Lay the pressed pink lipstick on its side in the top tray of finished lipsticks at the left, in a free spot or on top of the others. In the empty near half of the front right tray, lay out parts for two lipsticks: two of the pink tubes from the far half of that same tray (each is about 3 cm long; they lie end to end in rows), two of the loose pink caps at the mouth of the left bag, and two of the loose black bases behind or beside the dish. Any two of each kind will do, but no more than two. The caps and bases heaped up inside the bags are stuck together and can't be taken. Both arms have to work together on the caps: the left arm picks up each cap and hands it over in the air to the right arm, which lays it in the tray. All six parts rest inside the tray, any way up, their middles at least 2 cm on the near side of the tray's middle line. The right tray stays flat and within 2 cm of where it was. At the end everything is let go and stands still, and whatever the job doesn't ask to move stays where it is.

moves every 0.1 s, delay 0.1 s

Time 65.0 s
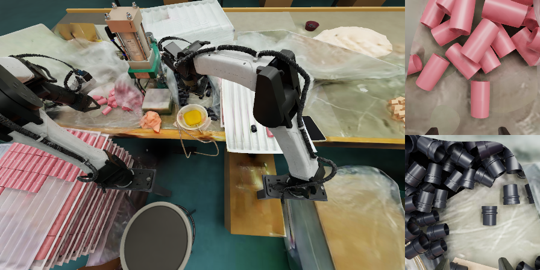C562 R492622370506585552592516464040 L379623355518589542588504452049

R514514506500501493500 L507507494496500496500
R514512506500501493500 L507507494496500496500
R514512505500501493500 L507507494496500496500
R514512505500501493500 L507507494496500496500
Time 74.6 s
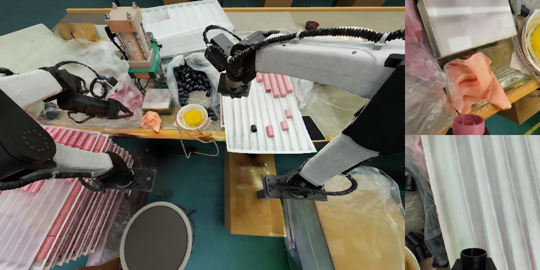C562 R530608351513585550597500476018 L428616336556577531582452469020

R518487483503492504490 L537478486498495486490
R516486485504491505490 L536478487498494485490
R518489483504490505490 L538478487497494485490
R526495475503489503490 L546477485498494483490
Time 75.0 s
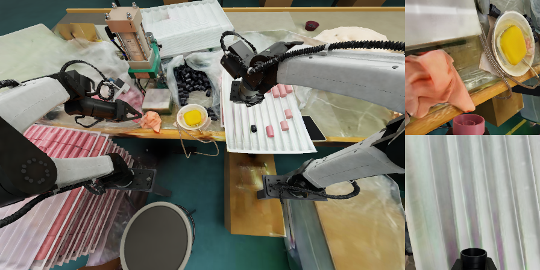C562 R541611344510586550599498484018 L441613330564571529577441476020

R517490483504491504490 L533478492500495487490
R509495489504492505490 L533478496500494486490
R506503492504492505490 L536477498499493485490
R509511488503492504490 L544476495500494483490
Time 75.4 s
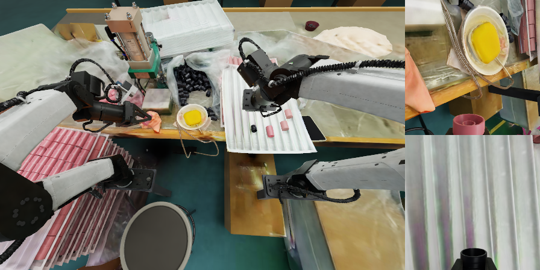C562 R548613338508586551599496490018 L452610326570565528571432481020

R504503492504494505490 L531476499502494486490
R496499499505495506490 L531475504501493486490
R491499505506496507490 L535474506501493486490
R492505504505497506490 L543473503501494485490
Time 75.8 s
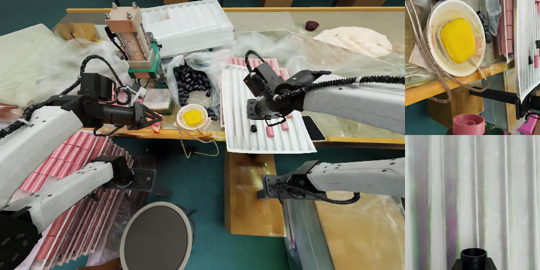C562 R551618336507586550600495494018 L462608324575559528564425486020

R493502503504498506490 L529475508504492489490
R492495504505499506490 L528473515504490489490
R491491505504499506490 L532472518504490488490
R492491503504499505490 L540470517505491487490
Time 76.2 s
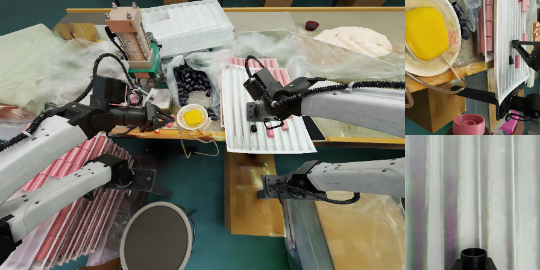C562 R551621336506586551600496495018 L473605322580554527558419491020

R493492502503499505490 L529472517506491489490
R494492502503499505514 L529471522505490488490
R494491501503499505513 L532469523505489487490
R494491501502499505510 L541467521505491485490
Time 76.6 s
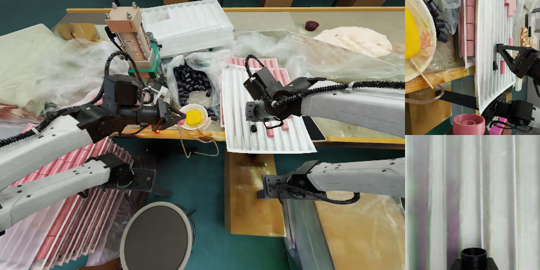C562 R551621336506585552600496495024 L483603323582549529552415495020

R494491501502499504500 L531467519507492486490
R494491501502499504500 L532465523508491485490
R494491501502499504500 L536462525509491483490
R494490501502499504500 L539465523508492484490
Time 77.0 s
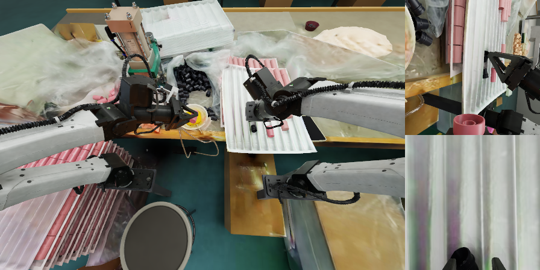C562 R551621336506585552600496495029 L493603325584546530548412501020

R494475500502499504500 L537466525508493485490
R494460500502499504500 L535462528510493484490
R494458501503499504500 L529459526512494485490
R490455499504494506500 L521457521512495486490
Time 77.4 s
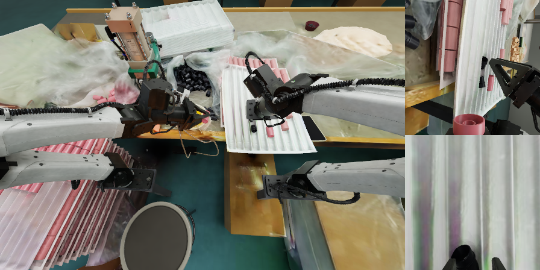C562 R550617337505585552600497495029 L502608327584545531545411506020

R488459494504489506500 L513455517512496487490
R485464492505482507507 L510456515511497489490
R482468494507477508507 L509460513511498490490
R479473494508473509508 L509461512510498491490
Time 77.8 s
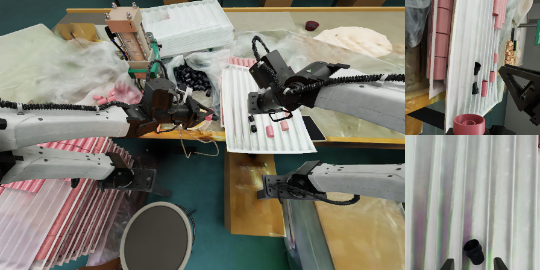C562 R547609337497584555600500504034 L505606329585541533542409505020

R477478494509472510505 L508463512510498491490
R476482495509471510506 L508463512510498491490
R474483495509470510500 L508463512510498491490
R472480496511469511506 L508463512510498491490
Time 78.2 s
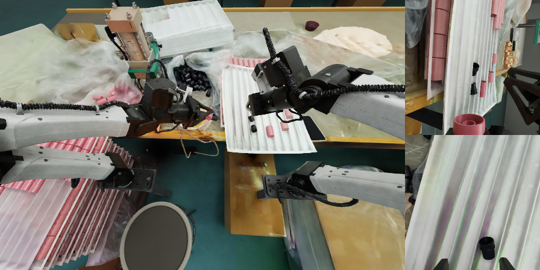C562 R542605335477580555595505531043 L505606329585541533542409505020

R471478496512469512505 L508464511510498491490
R471476495512469513506 L508464511510498491490
R471474495512469513500 L507467510509498492490
R471473494512468513505 L505472508507499494490
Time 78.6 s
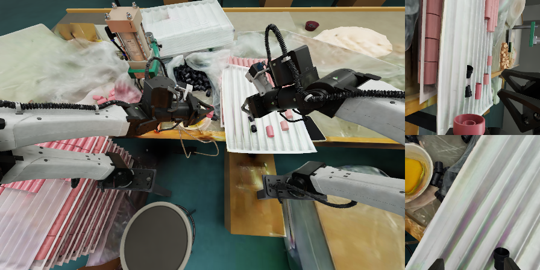C562 R536603334458575551583510554050 L505603330586538535540408503020

R471473493513468513500 L505474507507499494490
R471472491513467513500 L505475506506499494490
R472472490513467513500 L504476506506499494490
R473472490512467513505 L504476506506499494490
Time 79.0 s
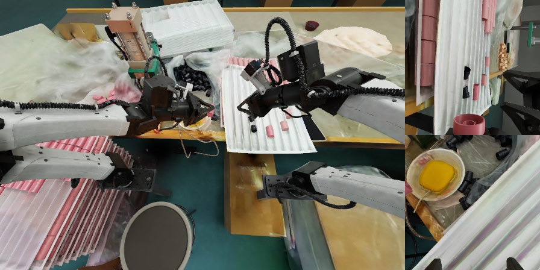C562 R530599333440568542565511575053 L506603331586538535539408503020

R473471491512467513505 L504476506506499494490
R474470492513467514506 L504476506506499494490
R474465493514467515500 L504476506506499494490
R473463493514468515500 L503478505506499495490
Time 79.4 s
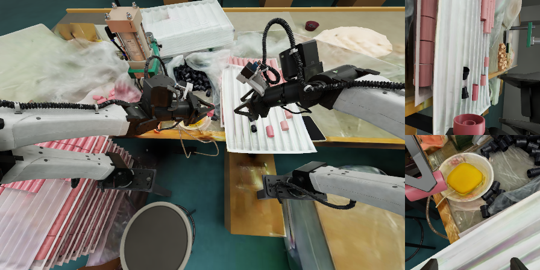C562 R525599330428563529546512588059 L506602331586537536538408502020

R473464492513470514500 L502483504505499496490
R477468490511474513500 L500488502503500498490
R481475490508481511500 L500492501
R484480491506485509500 L500492500
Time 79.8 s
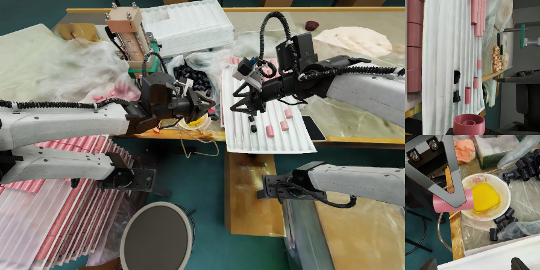C562 R519594330418555516523506597060 L507598332587533537536407500020

R484483493505488508500 L499494500
R484484494504490508500 L499495499
R483483496505490508500 L499495499
R483481496505491508500 L499495499
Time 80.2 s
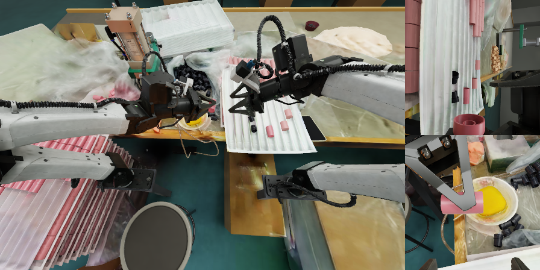C562 R517595329416553510516506599060 L507598332587533537536407499020

R486481496505492508500 L499495499
R488479497505493508500 L499495499
R489479497504494507500 L499496499
R490480496504494507500
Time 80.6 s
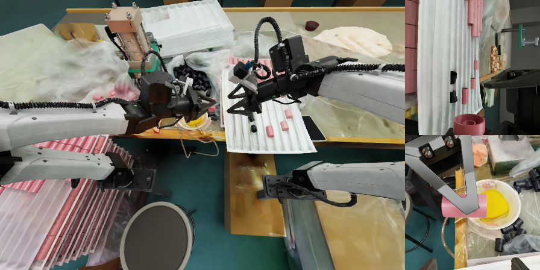C562 R516595329416553509514505599060 L507597332587532537535406499020

R490480496504494507500
R490479496504495507500 L499502500
R490479496504495507500 L499502500
R490479496503495507500 L499502500
R490480496503495507500 L499502500
R490480496503495507500 L499502500
R490480496503495507500 L499502500
R490480496503495507500 L499502500
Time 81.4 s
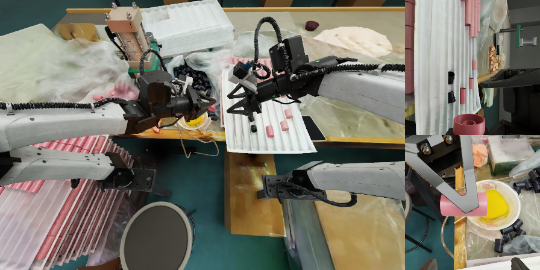C562 R515595329416553509513504599060 L507596332587531538534406498020

R490480496503495507500 L499502500
R492481497503495506500 L499502500
R495484498503497505500
R497490499502498503500
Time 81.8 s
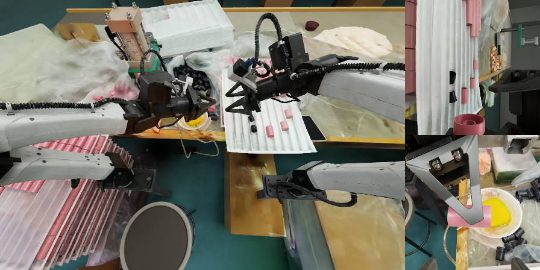C562 R513591328413549507510503599060 L507597332587532537535406498020

R499495498
R499496499
R499496499
R489500498
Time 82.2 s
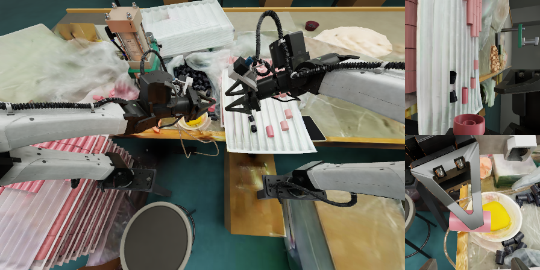C562 R513591328412548506509503600060 L507597332587532537535406498020

R481502497
R481504498
R485511503499503499505
R489517507498505497505
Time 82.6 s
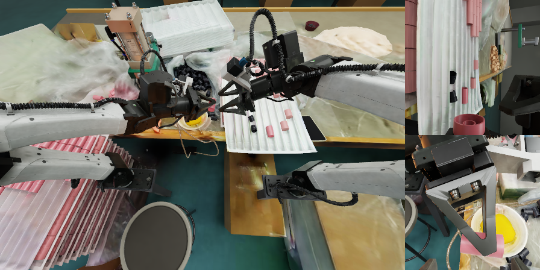C562 R507589325411545503504500600061 L507597332587532537535406498020

R490519506497506497500
R495519505497505496500
R497519505497506496500
R498519505497505496500
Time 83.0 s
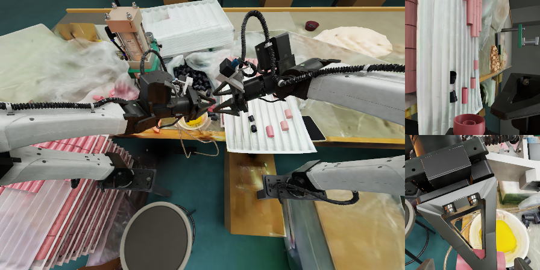C562 R503590326410544504504500600064 L507597332587532537535406498020

R497520504497505497500
R497521503497505496500
R497521503497505496500
R498519504497504496500
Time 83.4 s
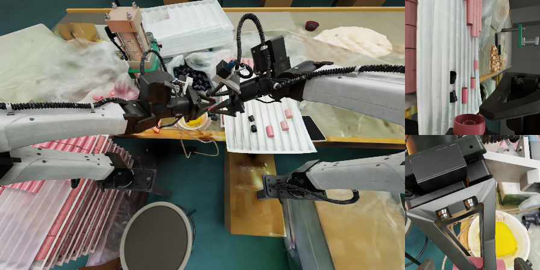C562 R501591327410544504505500600064 L507597332587532537535406498020

R501517504497504497500
R503517503497505496500
R504515502498505497500
R504515502497504496500
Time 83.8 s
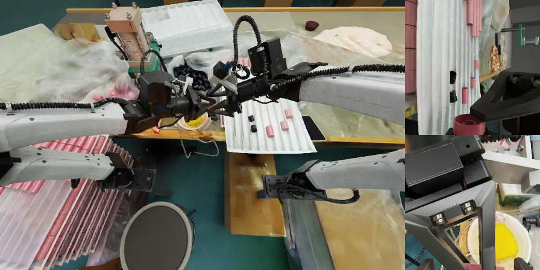C562 R499592327410544504505500600064 L507597332587532537535406498020

R505515501497504496500
R505514502497504496500
R505514502497504496500
R504513501498504496500
R506518502497504496500
R508523503497504496500
R508522503497504496500
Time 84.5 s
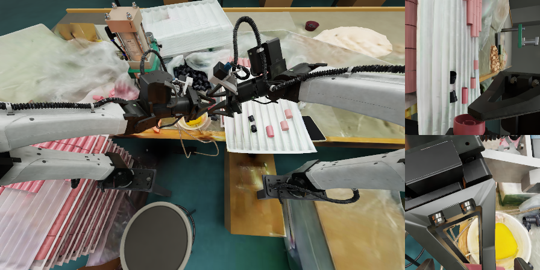C562 R499593327411544505505500600064 L507597332587532537535406498020

R507521503497504496500
R504512502498503497500
R503506501499503497500
R503506501498503497493
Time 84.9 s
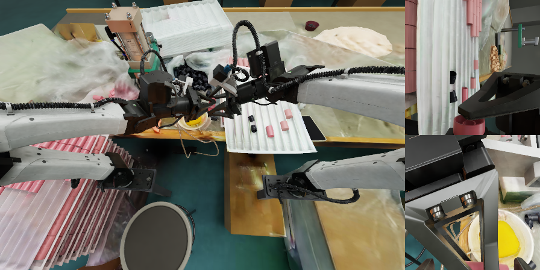C562 R499595327411545504505501600064 L507597332587532537535406498020

R504506502498504497493
R504506502498504497486
R504507502498504497486
R504506503498504497486
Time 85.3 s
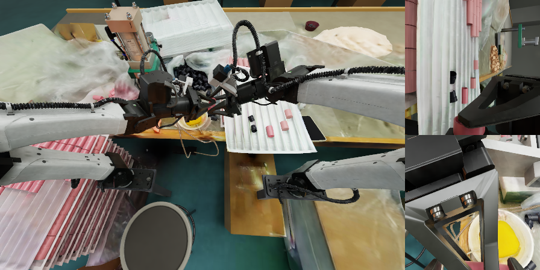C562 R500595327411545505505500600047 L507597332587532537535406498020

R504506501498503497486
R504506500498503498486
R504506500498503498486
R504506500497503498493
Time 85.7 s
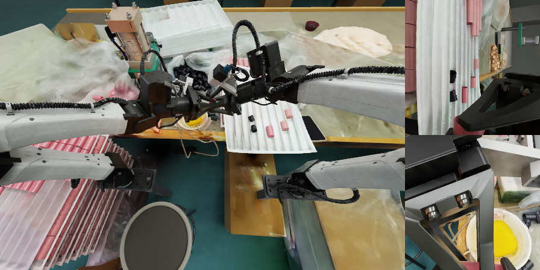C562 R500595328411545505506500600043 L507597332587532537535406498020

R504506500497503498493
R504506500497503498493 L500500500500499499525
R504506500497503498490 L500500500500499499525
R504506500497503497490 L500500500500499499516
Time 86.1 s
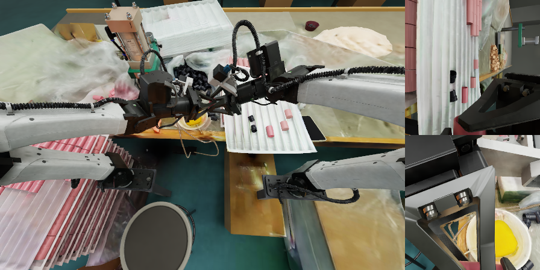C562 R500595328411545505506500600043 L507597332587532537535406498043

R504506500498503498490
R503506500498502498490
R503506500499502497490
R518503500499502496490 L488496495
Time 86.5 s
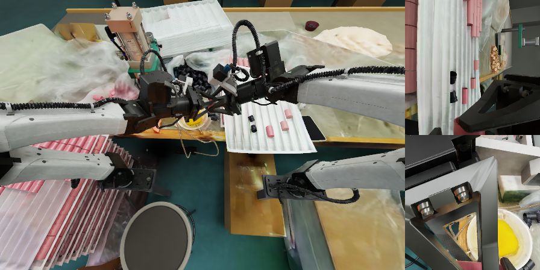C562 R500595328411545505507501600043 L507597332587532538535406498043

R533500500499502495490 L475491490
R532498499499501495490 L475495489
R536500498501499493490 L474500487497501503505
R536504496501496490490 L475507484494503507505
